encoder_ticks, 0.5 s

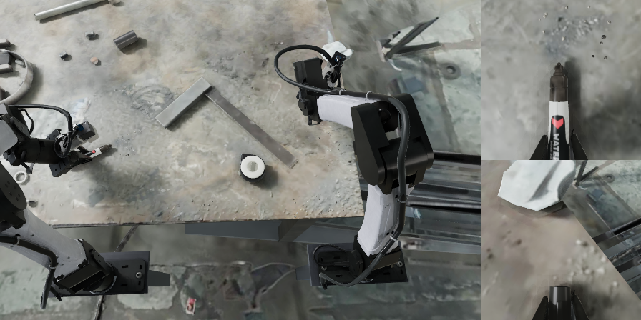R joints 14 119 65 -3 32 38, 471 -270 14, 59 -39 -71, -55 -84 0, 17. L joints 29 107 58 -44 30 94, 301 368 15, 21 -46 -87, -90 -43 1, 18. Camera -35 -13 881, 34 -2 -94, -4 -100 1
2210,3405,2793,2014,2410,2480,17,2372,3268,2712,1549,2394,3119,18

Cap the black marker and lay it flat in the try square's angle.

2210,3269,2710,1989,2303,2423,3,2279,3194,2716,1504,2409,3103,4
